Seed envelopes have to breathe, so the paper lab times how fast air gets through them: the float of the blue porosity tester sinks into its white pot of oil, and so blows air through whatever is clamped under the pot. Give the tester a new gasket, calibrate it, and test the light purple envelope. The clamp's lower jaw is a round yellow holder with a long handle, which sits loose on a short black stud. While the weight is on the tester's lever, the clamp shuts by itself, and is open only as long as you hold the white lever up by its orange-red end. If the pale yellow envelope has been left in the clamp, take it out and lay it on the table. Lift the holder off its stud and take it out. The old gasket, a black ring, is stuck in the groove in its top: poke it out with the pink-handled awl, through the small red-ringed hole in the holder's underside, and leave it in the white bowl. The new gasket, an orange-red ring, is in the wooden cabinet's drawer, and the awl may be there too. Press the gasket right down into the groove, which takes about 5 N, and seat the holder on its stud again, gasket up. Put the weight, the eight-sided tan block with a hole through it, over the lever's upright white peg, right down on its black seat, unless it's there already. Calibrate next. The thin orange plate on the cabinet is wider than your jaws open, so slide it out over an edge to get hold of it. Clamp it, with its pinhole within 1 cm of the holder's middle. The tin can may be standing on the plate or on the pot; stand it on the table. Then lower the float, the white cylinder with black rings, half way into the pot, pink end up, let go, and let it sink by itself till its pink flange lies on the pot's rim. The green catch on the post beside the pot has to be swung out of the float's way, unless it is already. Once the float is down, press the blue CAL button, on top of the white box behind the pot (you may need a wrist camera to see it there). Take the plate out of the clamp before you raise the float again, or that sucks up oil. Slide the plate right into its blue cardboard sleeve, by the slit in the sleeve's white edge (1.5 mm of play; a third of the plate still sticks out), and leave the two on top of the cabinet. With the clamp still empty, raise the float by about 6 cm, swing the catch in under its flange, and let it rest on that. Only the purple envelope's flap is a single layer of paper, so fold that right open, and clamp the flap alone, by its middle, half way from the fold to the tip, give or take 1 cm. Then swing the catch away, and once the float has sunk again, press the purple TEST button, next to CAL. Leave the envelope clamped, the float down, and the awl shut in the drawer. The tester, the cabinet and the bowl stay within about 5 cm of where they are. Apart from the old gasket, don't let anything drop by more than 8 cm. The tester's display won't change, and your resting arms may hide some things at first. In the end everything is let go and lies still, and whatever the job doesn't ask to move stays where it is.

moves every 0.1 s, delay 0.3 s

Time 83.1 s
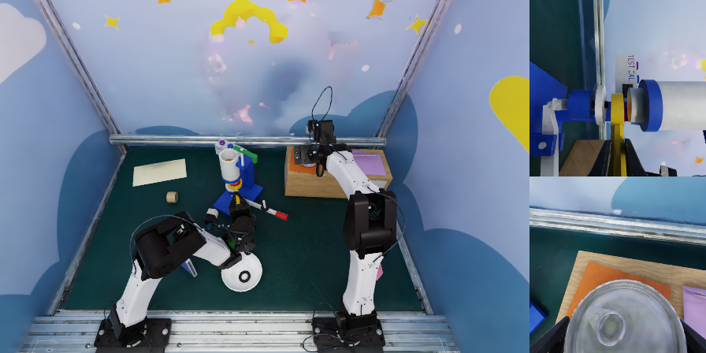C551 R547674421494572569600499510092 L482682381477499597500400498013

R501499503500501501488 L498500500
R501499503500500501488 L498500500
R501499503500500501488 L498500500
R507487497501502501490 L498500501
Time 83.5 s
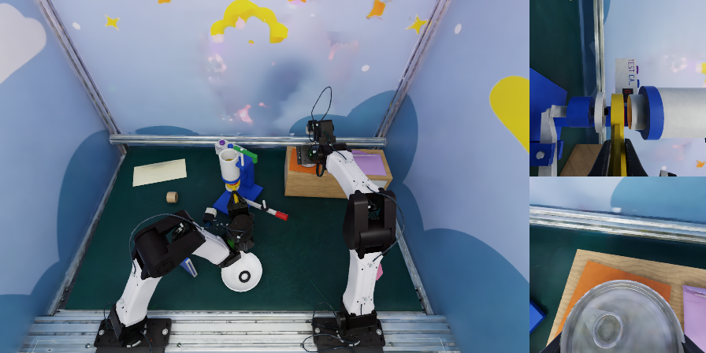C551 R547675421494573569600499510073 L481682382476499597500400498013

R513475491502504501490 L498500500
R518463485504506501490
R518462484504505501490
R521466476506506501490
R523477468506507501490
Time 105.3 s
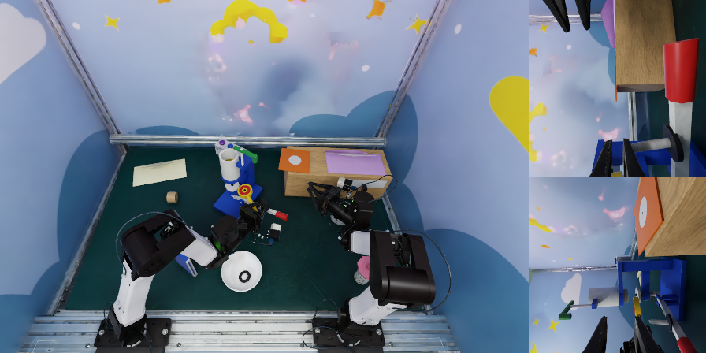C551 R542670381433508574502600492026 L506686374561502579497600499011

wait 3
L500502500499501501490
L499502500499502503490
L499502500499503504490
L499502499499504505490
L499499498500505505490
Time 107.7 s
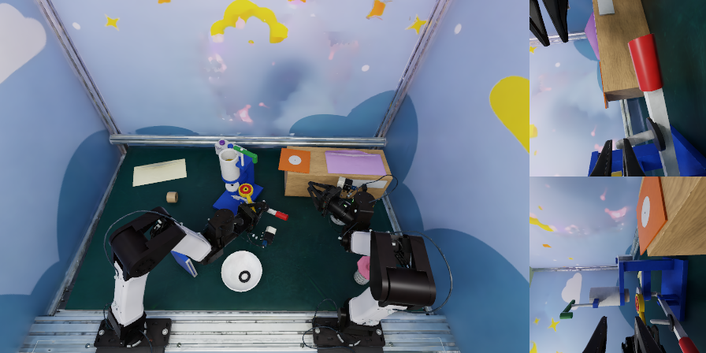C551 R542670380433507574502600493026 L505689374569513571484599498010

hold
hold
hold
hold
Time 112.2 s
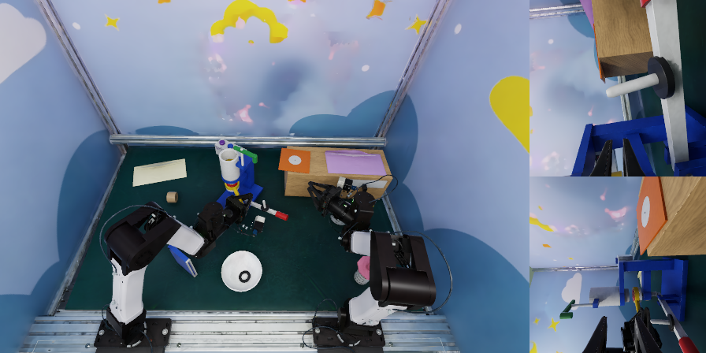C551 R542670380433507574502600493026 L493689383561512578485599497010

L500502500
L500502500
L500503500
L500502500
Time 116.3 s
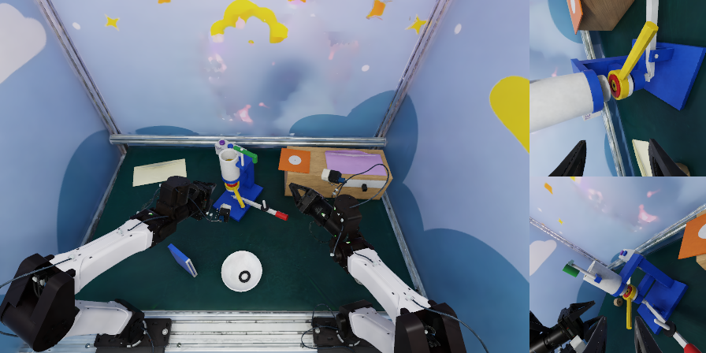C551 R526653367441509580552580529026 L462674374541551575475586455057

R491488505512507481500 L474511504483492505500
R489487505513507480500 L471514506482490505500
R488487504511505484500 L476508507486491504500
R487487505512506483500 L472509508486489505500
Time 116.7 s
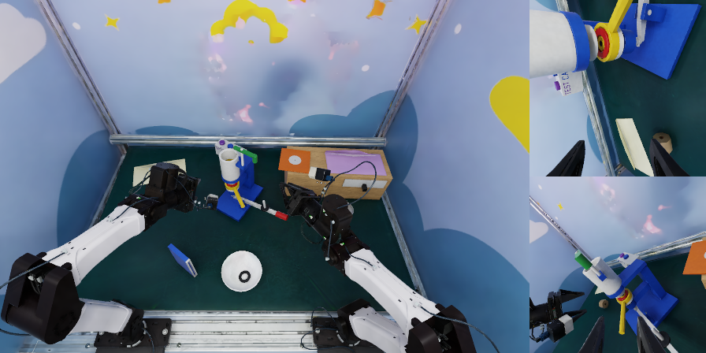C551 R520649366446510584571559539030 L448674378527566570477575438059

R486488507513506481500 L469509508485488506500
R487488506511505484500 L475506508488490505500
R486485506513505483500 L469508509486488506500
R485482505515506482500 L467510508484488507500
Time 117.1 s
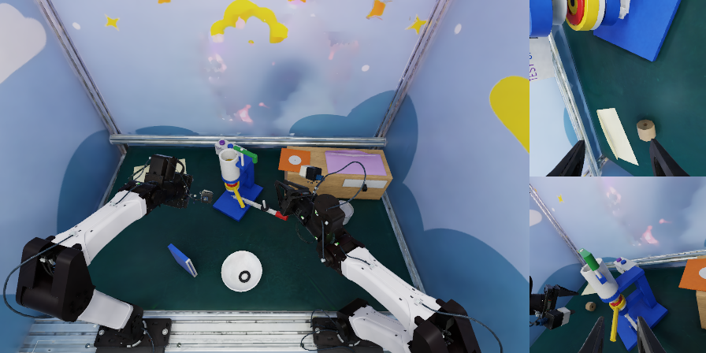C551 R515646365450508586580543542030 L440679381517578561480563425059

R486483505513505485500 L474506507487490506500
R484481508514505484505 L470509507485489507500
R482479512515506483505 L470512505482488507500
R477481522513504487500 L470514510480488508500
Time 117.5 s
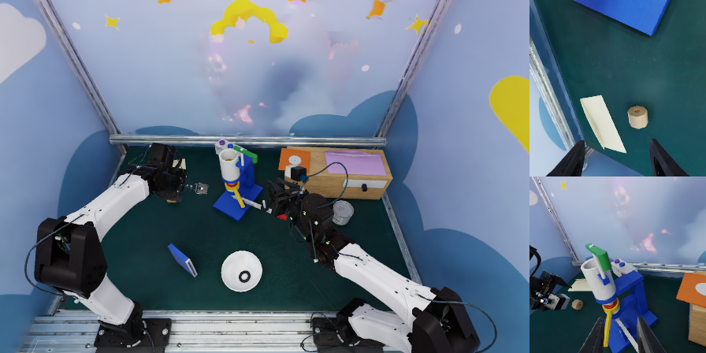C551 R510645365453508588587524544030 L431682387506586551485551415059

R478484532510503492500 L470518507477489509500
R487487526507503496500 L475519501476491509506
R493488515505502499500 L480518497476493508506
R499486506505501501500 L482516494476494508505
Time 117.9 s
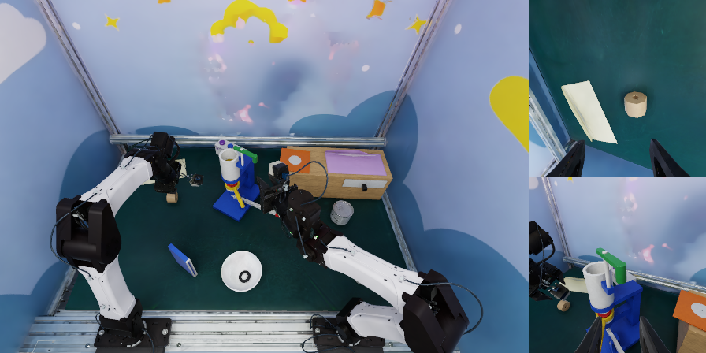C551 R504642368456506589590507544035 L424685392496592540491539408059

R500485505504501502500 L483515492476495507500
R500487505503501501500 L485517490479495507500
R499488504503501501500 L487518486481496506500
R499491504 L489517483483497505500
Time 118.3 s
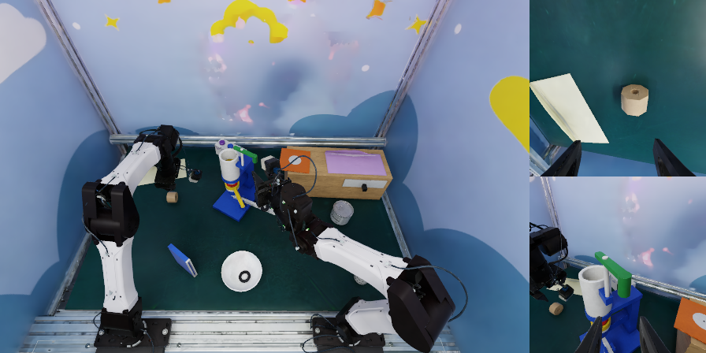C551 R500643373457506590590501543035 L419692398487597520496520402065

R499497503 L492513485487498503500
R500502502 L493510486491498502500
R500502501 L495507487494498502500
L496506489496499501500
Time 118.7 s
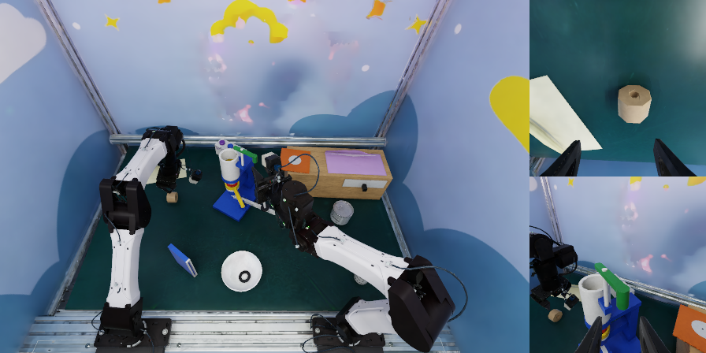C551 R500639374457502590590501543035 L415699401481598504498504400066

L497508490496499501500
L498506493497499501500
L498503496
L498502495
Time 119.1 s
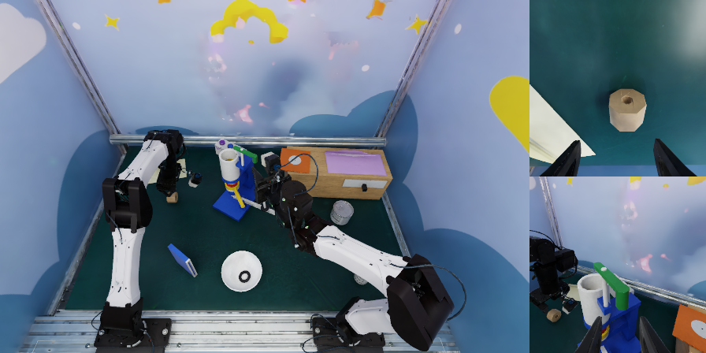C551 R500639374457502590590501543035 L415703399480598499499499400066

L498502493
L498501492497499501500
L498501492497499501500
L498499492497499501500
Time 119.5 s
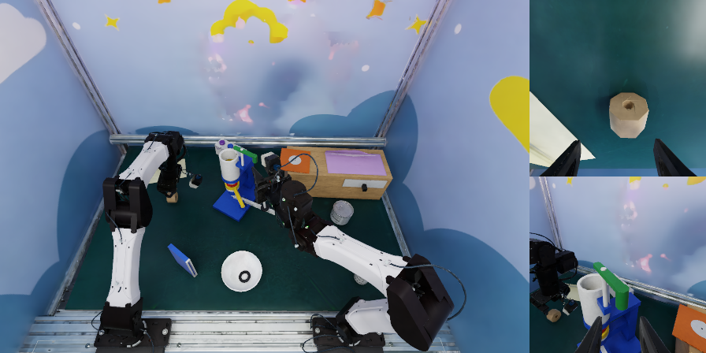C551 R500639374457502590590501543035 L415704399480598500499500400066

L498499493
L498498493
L498498493
L499498495
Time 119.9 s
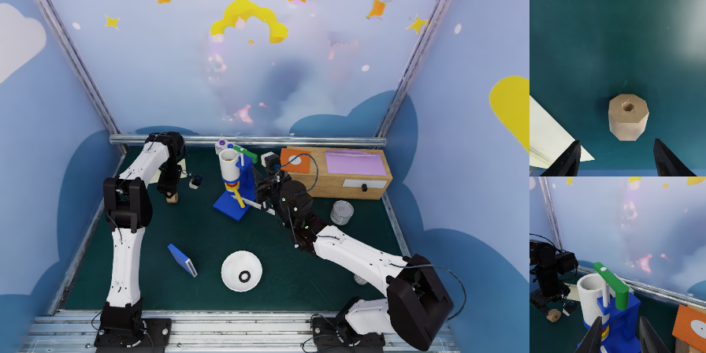C551 R500639374457502590590501543035 L414705399480598500500500400066

L499499496
L499499498
hold
L500498501
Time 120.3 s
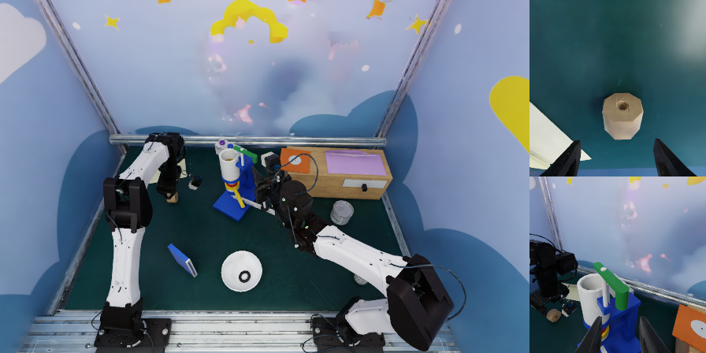C551 R500639374457502590590501543035 L414705398480598498500498400066

L500498501
L500498501
L500498501
L500498501
L500498501
L500498501
L500498501
R493499509500499500500 L500498501
R487499518500497500500 L501498501
R486498527500499500500 L501498501
R490497530500501501500 L500498501
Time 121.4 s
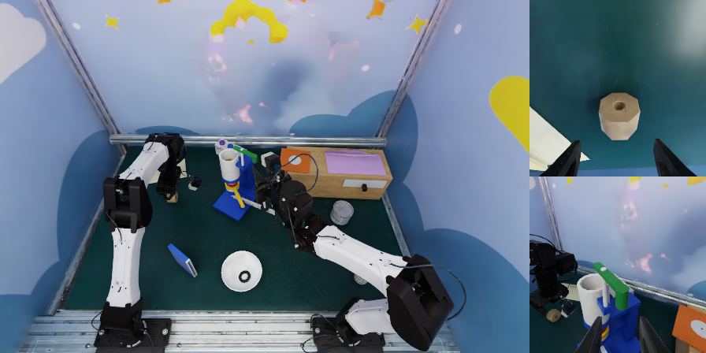C551 R500639374457502590590501543035 L414705397479598497500497400066

R490494515501504501496 L500506500501501503500
R489494501501506501500 L500513499501501507500
R490494492501508501500 L500520499501501510496
R489495489501508501500 L500522502502501511495
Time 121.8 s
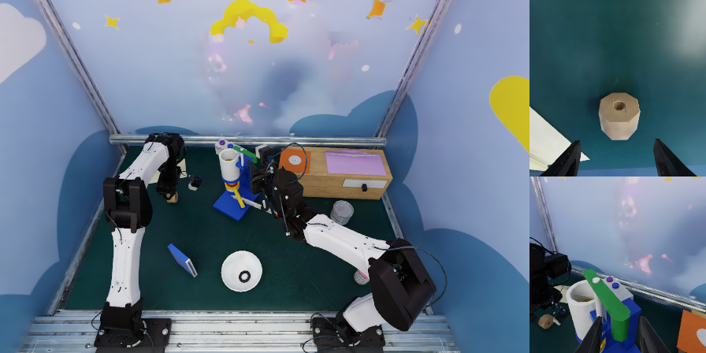C551 R497641383459504591591500541034 L414705397479598496500497400066

R492496492501510501500 L503521505503501508493
R491496493501509501500 L503523506503501505500
R489496493501509501500 L501518505503500503470
R487496492501508501500 L501513504502500502472
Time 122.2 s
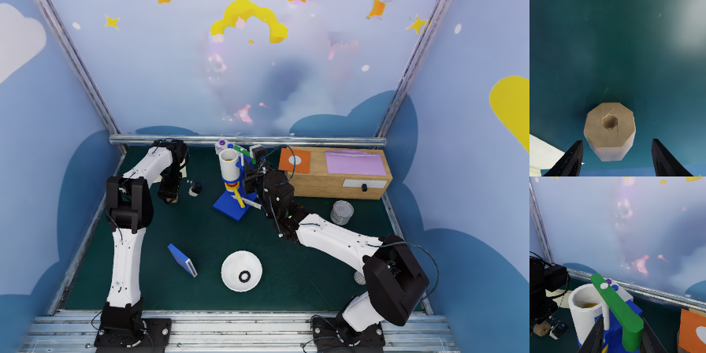C551 R494640382465503594594500535031 L413710395473596495500495400062

R485496492501508501500 L502509503501500501485
R484497493500508501500 L502509502500500501491
R483498495500508500500 L502508502500500501491
R486499496500510500500 L502508502500500501490
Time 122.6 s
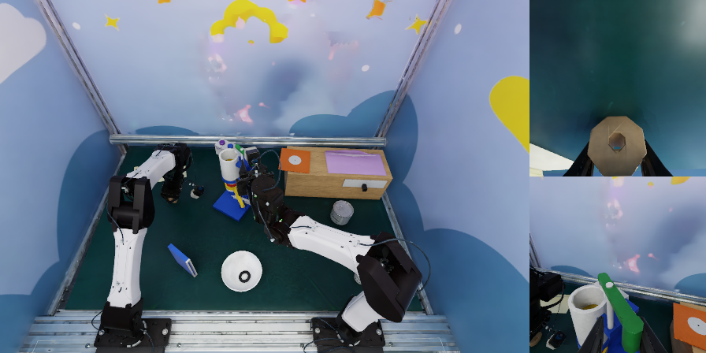C551 R492640380478503597597500522031 L413714396469595497500497400040

R488502498499511499500 L502494502
R488503499499512498500 L502480501
R486503500499511498500 L504465500502500499490
R484504500498509497500 L505452498504499498490
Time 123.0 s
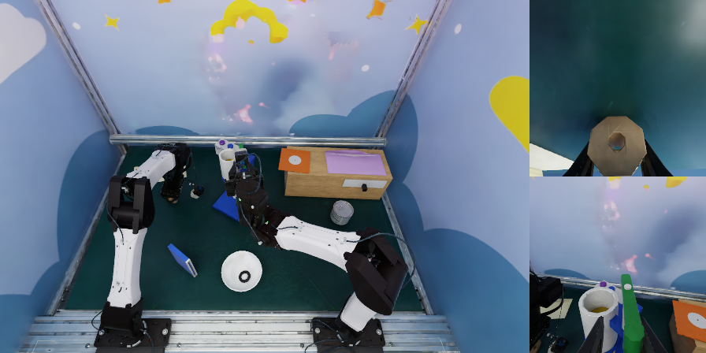C551 R487639379485502599599500515031 L413714396469595497500497400040

R486504500498506497500 L504453495504499498490
R493502501499504499500 L509448491510497494490
R499499502500502500500 L514443489517496490490
R500499501 L519443486522495487490
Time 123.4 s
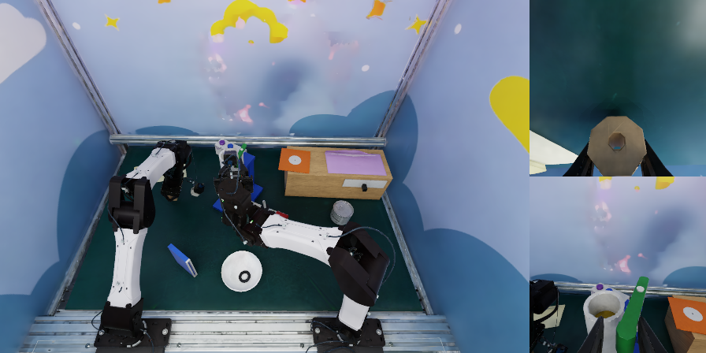C551 R482639380498501600600500502031 L413711396469595497501497400040

L522446489526494485490
R499501485499499500505 L522454497527494484490
R500503470499498500505 L521460501526494485490
R502504462 L519465505523495486490
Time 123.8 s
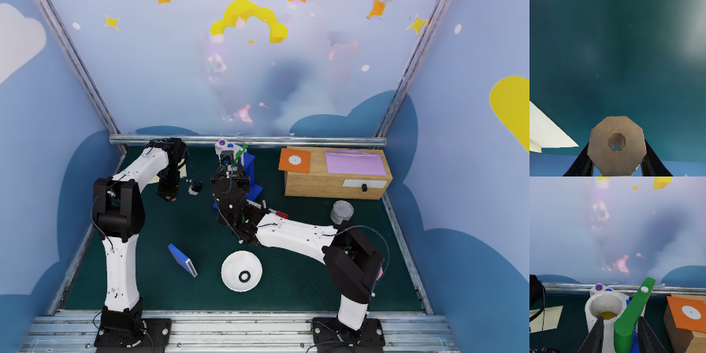C551 R482639380500502600600500500031 L416700389475597505506506400040

R515507462496495500500 L521465506523495486490
R529507468494494500500 L523463505524495486490
R534509474493494500500 L523462504523496486490
R537512481492494499500 L526461505523496486490
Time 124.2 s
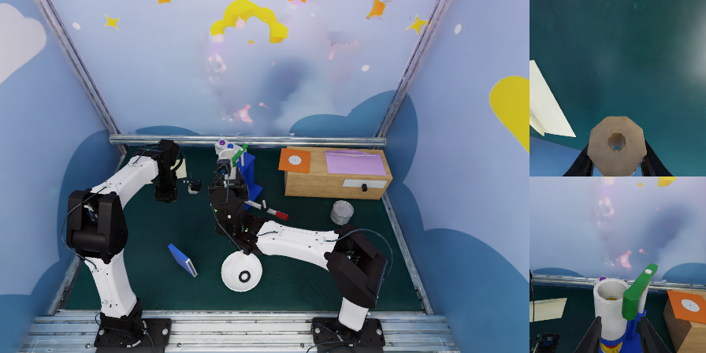C551 R480641372497503600600498503036 L420694383485597520514522403040

R537518487491493498500 L528462506522496485490
R541524490489493496500 L530464505522496484490
R531520492491494497500 L525467507519497486490
R530519490491493497500 L530466506519497485490
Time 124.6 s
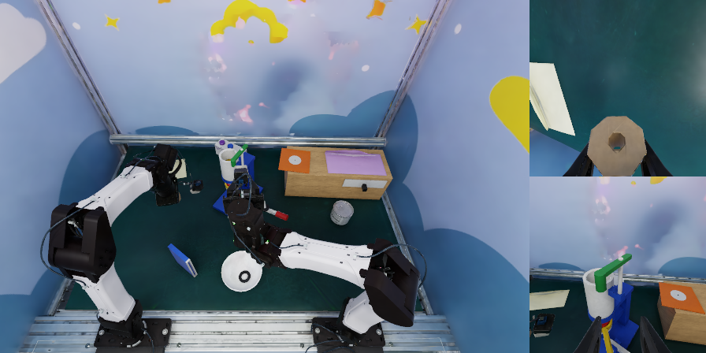C551 R491641364493507600600500507036 L425690379493594532521533408040

R531522488490492497500 L536464505521497483490
R535525488489492496500 L541464502521498482490
R536524487489492497500 L546461501522498480490
R534526486489491497500 L548459503522497478490
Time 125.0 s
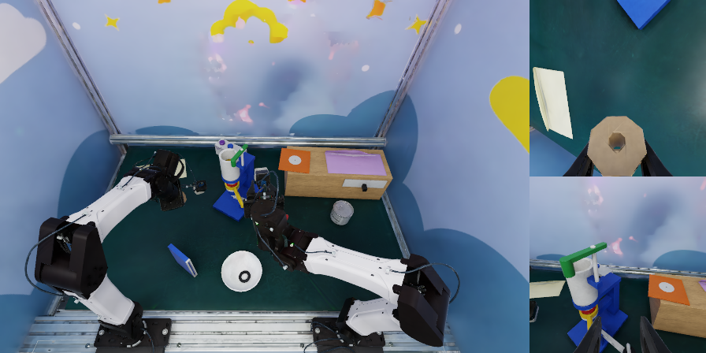C551 R501642363490511599599500510036 L430688376499592540527538412040

R530529486489490496500 L545459505522496478490
R529533486488489496505 L547459504522496477490
R527535486488488495505 L548458504523495476490
R523535486489489494500 L545457505522495477490
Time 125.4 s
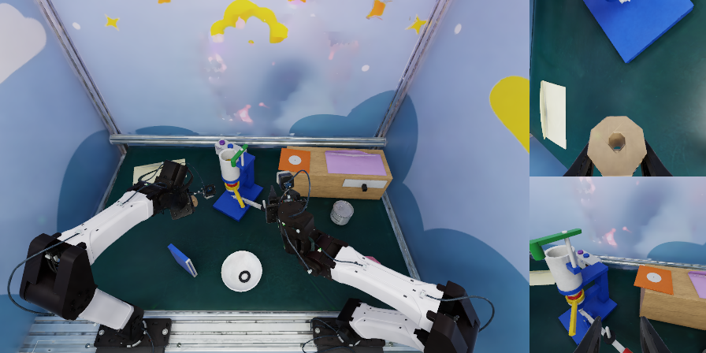C551 R516646360486518597599501515036 L443686370510586550534544417040

R522539485489488494500 L545455508522492476490
R522542485488487495500 L546453511522490474490
R518539486489488495500 L539455513521490476490
R515540486490487496500 L538456514519489474490
